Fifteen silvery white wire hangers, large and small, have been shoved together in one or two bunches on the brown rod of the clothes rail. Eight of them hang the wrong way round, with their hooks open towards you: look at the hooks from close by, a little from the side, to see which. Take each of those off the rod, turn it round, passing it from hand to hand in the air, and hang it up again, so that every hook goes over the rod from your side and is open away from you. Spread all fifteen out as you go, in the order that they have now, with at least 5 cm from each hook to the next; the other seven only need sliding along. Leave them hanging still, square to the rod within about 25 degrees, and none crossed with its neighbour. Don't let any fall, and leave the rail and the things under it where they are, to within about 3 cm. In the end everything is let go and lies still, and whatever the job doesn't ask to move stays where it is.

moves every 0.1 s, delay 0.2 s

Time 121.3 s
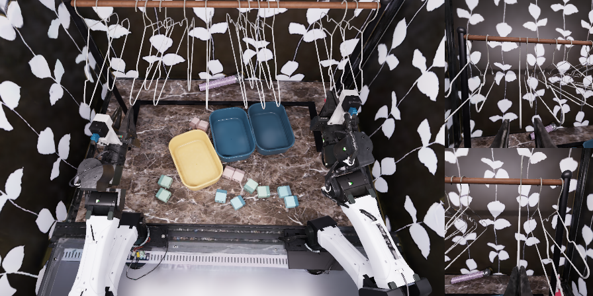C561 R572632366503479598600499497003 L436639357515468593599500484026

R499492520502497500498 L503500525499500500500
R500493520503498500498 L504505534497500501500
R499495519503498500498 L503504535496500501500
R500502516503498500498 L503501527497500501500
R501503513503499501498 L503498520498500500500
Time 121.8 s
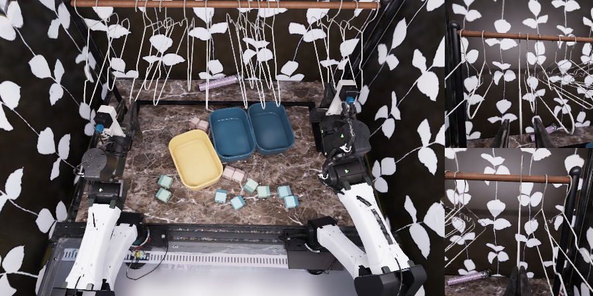C561 R572633374501480598600497499003 L437640365515470594599500484026

R501505508503499501498 L503496509
R500512507 L502496504
R500518505 L500497502
R501521504498500501498 L500498502
R500520503 L500498502
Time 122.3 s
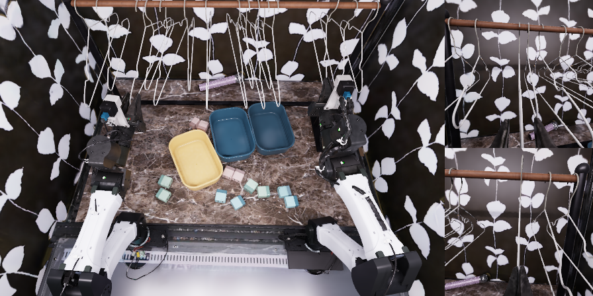C561 R572634379500478597600497499003 L438641371516473595599500483026

R500519502497500501498 L500499502
R501516501
R501514501
R501511501
R501511501
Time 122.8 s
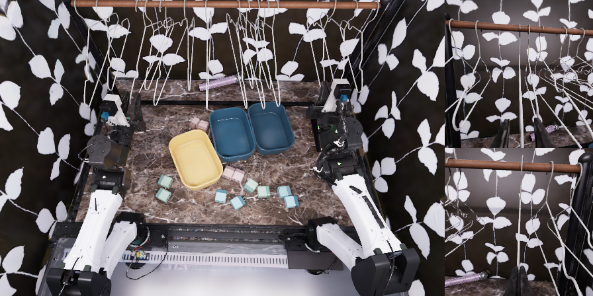C561 R572637379500479598600497500003 L438640371516472595599500484026

R501511501
R501511501
R501509501
R500505500
R500504500
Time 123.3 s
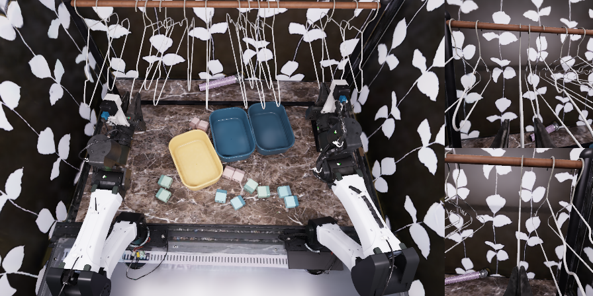C561 R572639380500480598600496500003 L438640371515472595599500484026

R501504500
R501503500
R500503500
R500503500
R500503500
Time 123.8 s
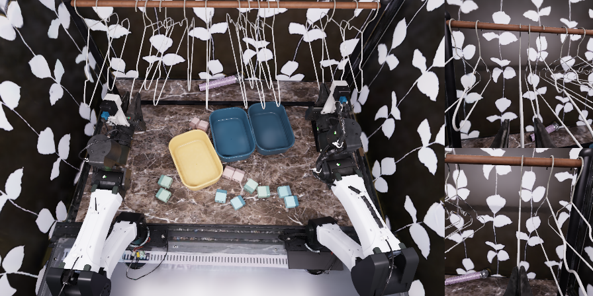C561 R572639379500479598600498500003 L438640371515472595599500484026

R500503500
R500503500
R500503501
R500503501
R500503501499500499534 L500500500500500500474
R500504501498501499534 L500500500500501500474
R501505495498501499523 L499500500500501500491
R501503489 L499500500500500501500
R503502472 L498496501
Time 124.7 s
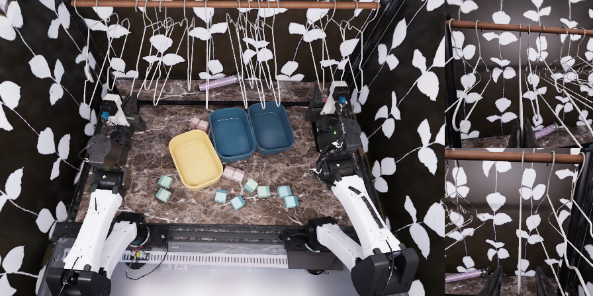C561 R572641379500481598600497500036 L438640371515472595599500484004

R504501459 L498493502500499502500
R502499445504500501500 L495487505499498500498
R501498439506498504500 L493484508498497499498
R497501444507493512500 L492484513495497495498
R494503451507489520500 L491488516492498492498
